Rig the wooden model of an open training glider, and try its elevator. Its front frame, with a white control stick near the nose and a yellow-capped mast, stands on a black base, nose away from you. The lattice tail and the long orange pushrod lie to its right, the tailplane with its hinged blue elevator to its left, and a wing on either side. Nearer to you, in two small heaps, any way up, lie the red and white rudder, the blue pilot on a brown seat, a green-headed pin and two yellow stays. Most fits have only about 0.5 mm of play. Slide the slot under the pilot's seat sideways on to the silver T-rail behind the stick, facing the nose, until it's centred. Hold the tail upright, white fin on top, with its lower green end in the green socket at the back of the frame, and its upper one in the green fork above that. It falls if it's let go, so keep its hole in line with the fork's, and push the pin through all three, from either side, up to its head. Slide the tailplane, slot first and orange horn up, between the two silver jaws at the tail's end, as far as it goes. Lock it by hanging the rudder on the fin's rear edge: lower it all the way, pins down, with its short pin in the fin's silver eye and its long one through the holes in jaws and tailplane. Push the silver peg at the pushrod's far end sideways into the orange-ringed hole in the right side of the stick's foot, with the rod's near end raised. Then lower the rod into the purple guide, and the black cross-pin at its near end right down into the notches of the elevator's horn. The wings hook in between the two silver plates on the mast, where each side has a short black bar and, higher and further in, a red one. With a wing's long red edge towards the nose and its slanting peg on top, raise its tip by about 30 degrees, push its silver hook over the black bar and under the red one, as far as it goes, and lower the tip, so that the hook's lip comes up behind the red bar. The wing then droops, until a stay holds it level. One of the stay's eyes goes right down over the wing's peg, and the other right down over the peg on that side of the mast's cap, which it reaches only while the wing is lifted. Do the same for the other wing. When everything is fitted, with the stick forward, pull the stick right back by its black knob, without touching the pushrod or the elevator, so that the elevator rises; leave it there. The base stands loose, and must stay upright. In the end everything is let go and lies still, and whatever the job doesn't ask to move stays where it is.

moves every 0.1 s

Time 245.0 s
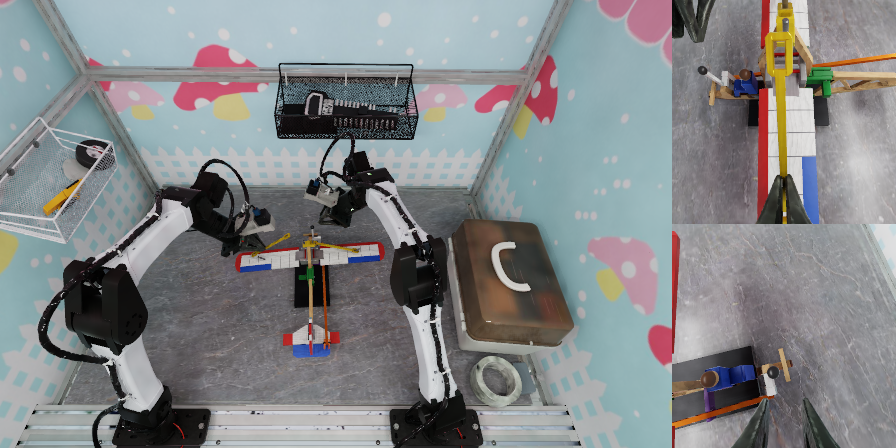C552 R492687402436575514517497598025 L455680371566575507511500401004

L503507497
L502507497
L501506497
L501506497
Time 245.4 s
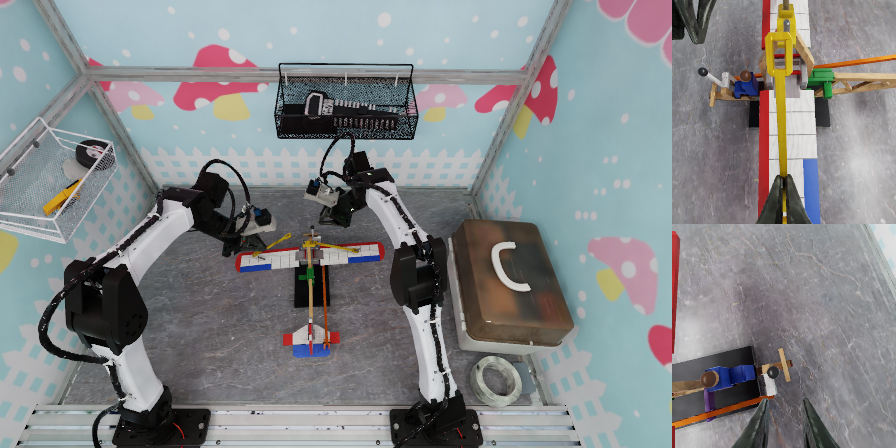C552 R492687402436575514517497598025 L455680372566575507511500401004

L501506497
L501505497
L501502498
hold
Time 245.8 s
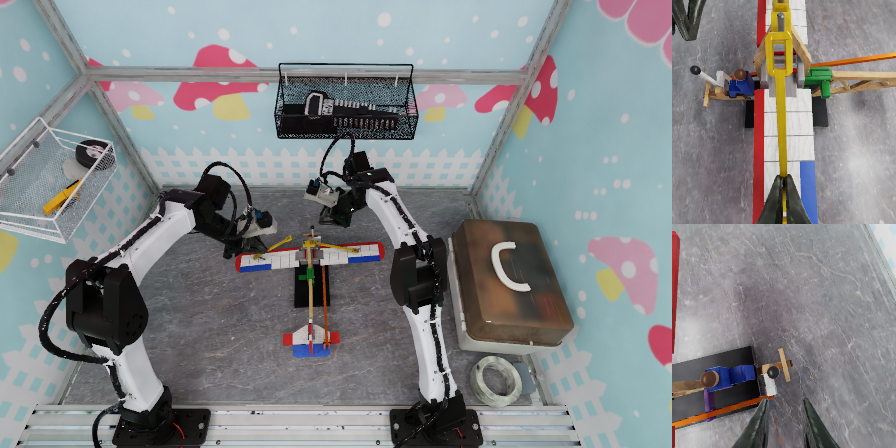C552 R492687402436575514517497598025 L456682371566575506510499401004

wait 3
L500500500
L502501501
L503502501501500501497
L503503501
L503504501
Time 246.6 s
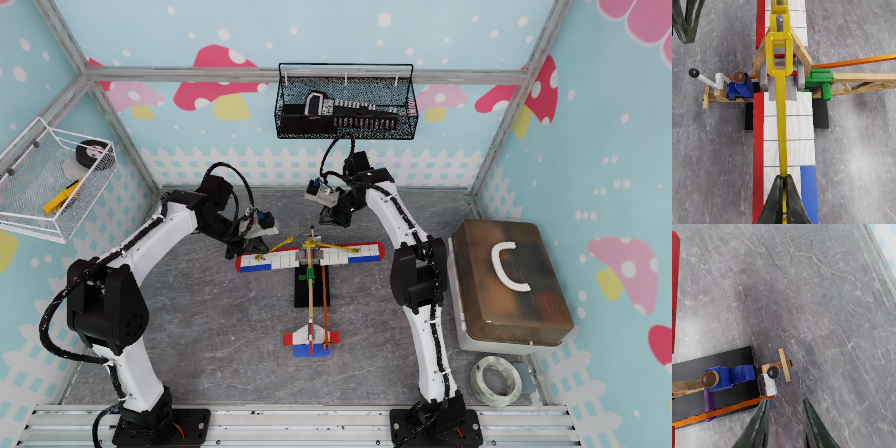C552 R492687402436575514517497598025 L457682371566575506510500400004

L502504500
L501502500
hold
hold
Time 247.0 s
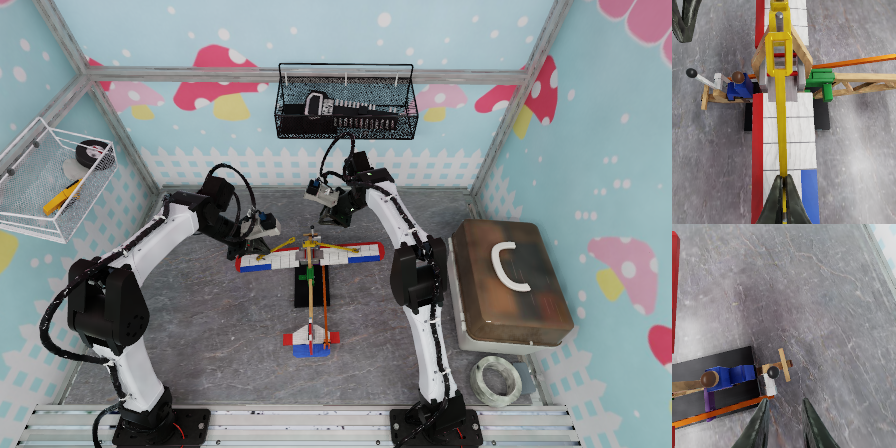C552 R492687402436575514517497598025 L457683371566575507510500401004

hold
L501500500
L503501501
L504501501
L504501501
L503503500
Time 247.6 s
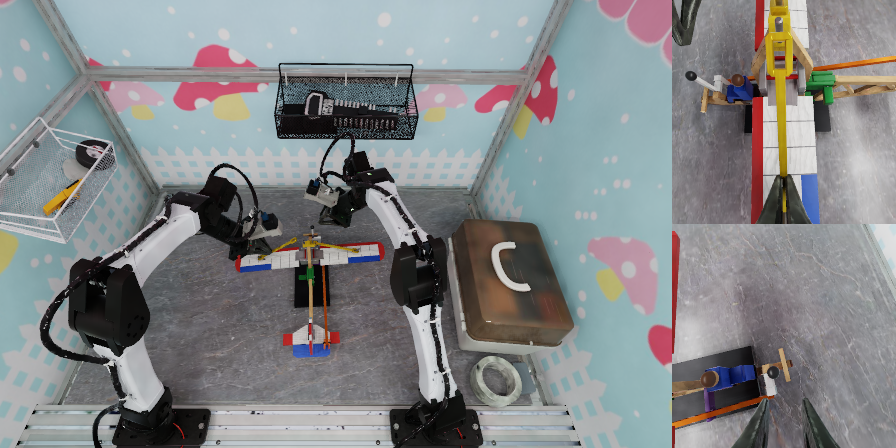C552 R492687402436575514517497598025 L459683371566575507510500401004

L502505499499499501497
L501502498498499505497
L500498497497499508497
L501494497497499509497
